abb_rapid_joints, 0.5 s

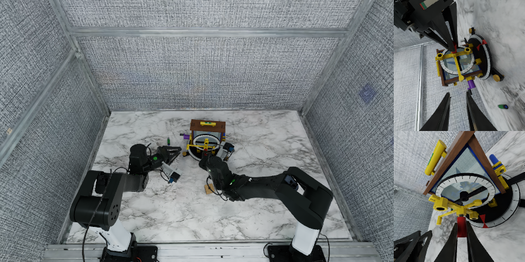R joints 51 106 52 32 32 62, 373 15 123, 91 27 -33, -5 -70 -72, 15. L joints -6 96 32 49 46 111, 376 138 140, 58 -80 -17, 4 24 -97, 29. Camera -119 60 885, 63 0 -78, -1 -100 0
T_ROB_R: MoveAbsJ [51.0,106.3,51.6,32.2,32.1,61.9], vmax, fine, tool0;
T_ROB_R: g_MoveTo 14.5;
T_ROB_L: MoveAbsJ [-6.3,96.5,32.1,49.3,46.4,111.2], vmax, fine, tool0;
T_ROB_L: g_MoveTo 28.6;

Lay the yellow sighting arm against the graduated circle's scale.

T_ROB_R: MoveAbsJ [50.4,107.0,53.1,29.0,31.9,62.7], vmax, fine, tool0;
T_ROB_R: g_MoveTo 0.0;
T_ROB_L: g_MoveTo 29.3;
